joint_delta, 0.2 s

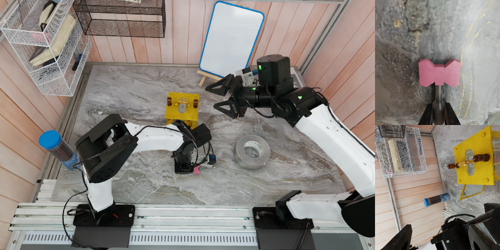R joints 30 72 74 -34 -30 71, 276 -45 327, 37 80 -48, -19 -44 -88, 64. L joints -55 105 63 -45 3 33, 175 34 18, -2 -7 -100, -100 -3 2, 14. Camera -151 41 839, 54 -2 -84, 1 -100 2

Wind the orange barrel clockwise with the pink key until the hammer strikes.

R511506485524518511501 L503435584369503502486
